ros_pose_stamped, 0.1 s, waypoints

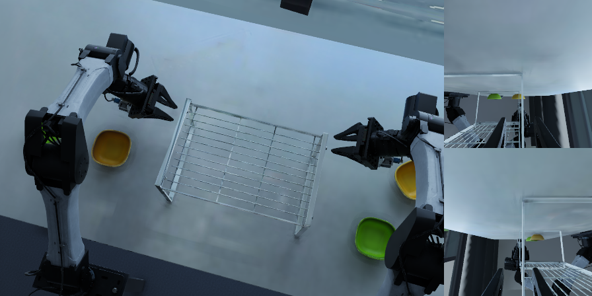R 441 -198 108, 2 77 -64, -100 2 -1, 32. L 436 214 74, 0 -75 -66, 100 -2 1, 32. Camera 59 -15 1057, 31 8 -95, 25 -97 0
right_pose: {position: {x: 0.4413, y: -0.1977, z: 0.1078}, orientation: {x: -0.637, y: 0.645, z: 0.293, w: 0.304}}
right_gripper: {position: 0.0323}
left_pose: {position: {x: 0.4361, y: 0.2136, z: 0.0743}, orientation: {x: 0.652, y: 0.638, z: -0.288, w: 0.292}}
left_gripper: {position: 0.0319}

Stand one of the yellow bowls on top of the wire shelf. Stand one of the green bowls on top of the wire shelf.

right_pose: {position: {x: 0.4222, y: -0.2439, z: 0.1078}, orientation: {x: -0.704, y: 0.617, z: 0.216, w: 0.277}}
right_gripper: {position: 0.0332}
left_pose: {position: {x: 0.4091, y: 0.2789, z: 0.0843}, orientation: {x: 0.730, y: 0.594, z: -0.206, w: 0.269}}
left_gripper: {position: 0.0331}
